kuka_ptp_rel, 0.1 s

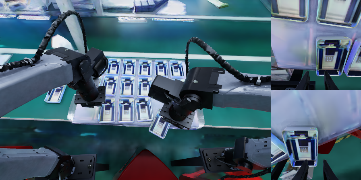R joints 59 90 63 -65 0 91, 132 -86 87, -1 -2 -100, -52 -85 2, 28. L joints -27 84 59 -65 0 -28, 211 202 89, -1 0 -100, 2 -100 0, 28. Camera -11 62 566, 51 -3 -86, -5 -100 1

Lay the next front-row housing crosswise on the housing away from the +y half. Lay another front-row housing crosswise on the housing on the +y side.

R: PTP_REL {A1 -0.20, A2 -0.10, A3 -1.41, A4 1.43, A5 0.00, A6 -0.20}
R: GRIP(28.6)
L: PTP_REL {A1 0.16, A2 0.21, A3 -1.47, A4 1.53, A5 0.00, A6 0.16}
L: GRIP(28.6)
